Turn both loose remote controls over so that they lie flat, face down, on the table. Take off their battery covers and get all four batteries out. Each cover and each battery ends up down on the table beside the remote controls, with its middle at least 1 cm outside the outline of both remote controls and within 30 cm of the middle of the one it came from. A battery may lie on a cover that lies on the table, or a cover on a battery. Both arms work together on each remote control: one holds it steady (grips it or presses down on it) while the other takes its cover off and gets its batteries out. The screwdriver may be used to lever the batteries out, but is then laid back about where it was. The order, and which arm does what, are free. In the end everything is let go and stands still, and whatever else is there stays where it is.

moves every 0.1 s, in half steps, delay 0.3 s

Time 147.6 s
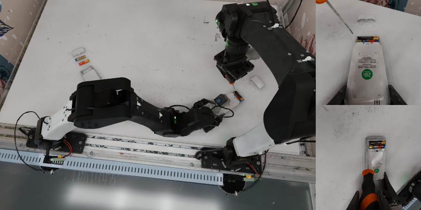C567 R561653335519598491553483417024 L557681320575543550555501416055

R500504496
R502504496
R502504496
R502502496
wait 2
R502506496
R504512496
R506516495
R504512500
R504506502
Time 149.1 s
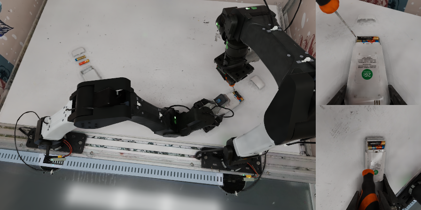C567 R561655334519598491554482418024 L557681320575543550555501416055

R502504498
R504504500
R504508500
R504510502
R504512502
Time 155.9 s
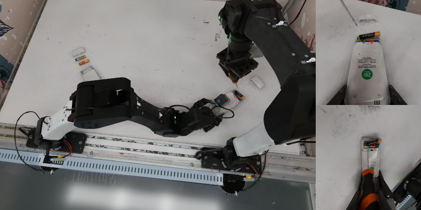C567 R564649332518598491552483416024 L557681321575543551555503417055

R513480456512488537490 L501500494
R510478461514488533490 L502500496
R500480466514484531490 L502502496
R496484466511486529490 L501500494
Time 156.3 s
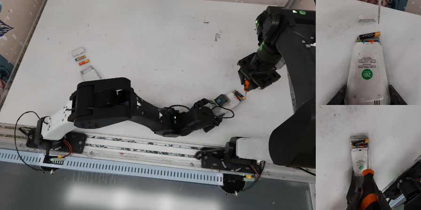C567 R572647324502600495550494414024 L557681320575543550554503416055

R495482472511488527490 L501500494
R487482477511486523490 L500500496
R482482484508488519490
R477486493508488515490
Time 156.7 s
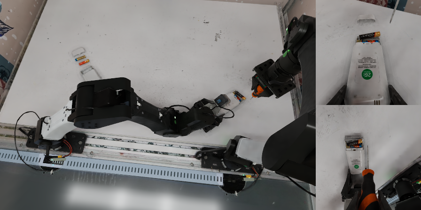C567 R577647320492600499551503414024 L557681320575543550554503416055

R474492499507492511490 L500502496
R474496503507494511490 L500502496
R477500507507496509490 L502500496
R479496510509496507490
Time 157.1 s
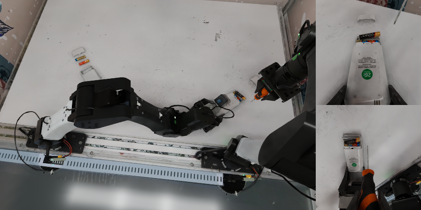C567 R579647317486599500553508416024 L557681320575543550554503416055

R481492510507496507490
R481488508507498507490
R481486506507498507490
R479486506507498507490
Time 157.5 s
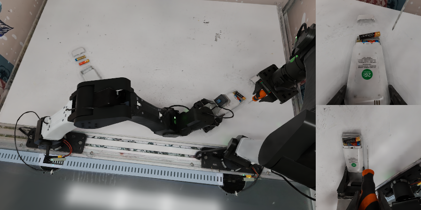C567 R579649317485599500554508416024 L557681320576543549554502416055

R478486504507498507490
R478486504507498507490
R478486504505498507490
R478484504505498507490
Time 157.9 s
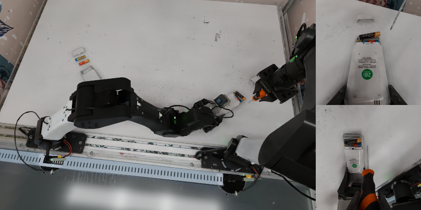C567 R579649318485599500554508416024 L558681320576543549554501416055

R478484504505498507490
R478484504505498507490
R478484504505498507490
R478484504505498507490
R482484502505498507490
R488486501505500506490
R494488501
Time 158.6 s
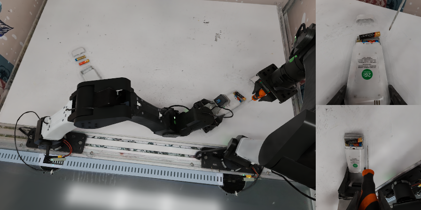C567 R578649318485599501554509417024 L558681320576543549554501416055

R496488502
R498490502
R498490502
R498490502
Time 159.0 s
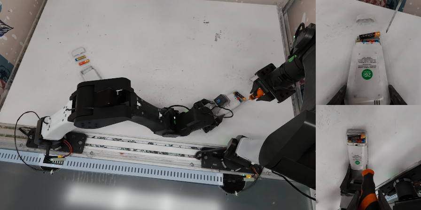C567 R576649318482598501554511417024 L558681320576543549554501416055

R500490502
R500490502
R500490502
R500490502
R500490502
R500490500
R500494500
R500496498
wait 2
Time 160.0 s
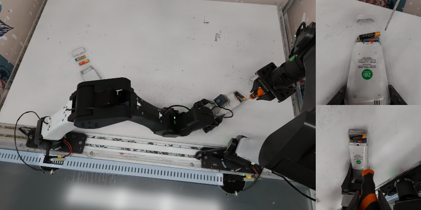C567 R576648318482598502554512417024 L558681320576543549554501416055

R498504502
R498510504500502502490
R497516506500504504490
R497520508
R497524506
R498522504
R498520502
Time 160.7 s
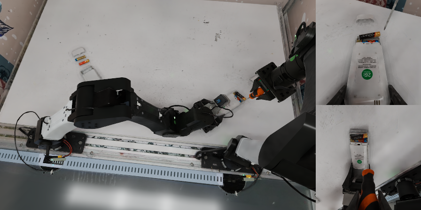C567 R576648319481598503554513417024 L558681320576543549554501416055

R498516502
R498516500
R498514500
R498514500
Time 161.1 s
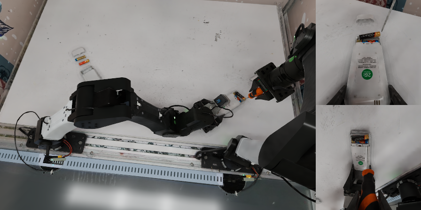C567 R576649319481598504553514416024 L558681320576543549554501416055

R498514500
R498514500
R498514500
R498514500
R498510500
R498506500
hold
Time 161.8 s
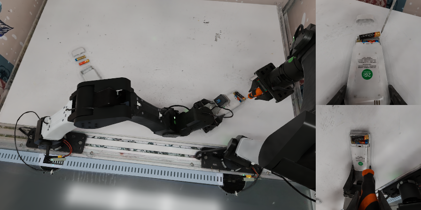C567 R576650319481598504553514416024 L558681320576543549554501416055

hold
hold
R498508500500500502490
R498512502
